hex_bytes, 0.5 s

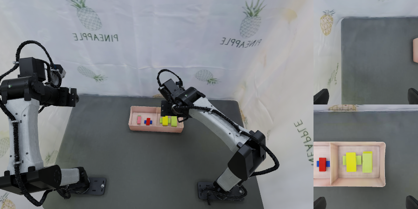R 99 735 420, 3 92 40, 100 -1 -5, 93. L -354 619 405, 3 89 46, 100 -1 -5, 93. Camera 926, 1 85 52, 100 -2 0

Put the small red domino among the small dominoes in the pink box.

80880D7FC80280B7F9001800800800800800800000
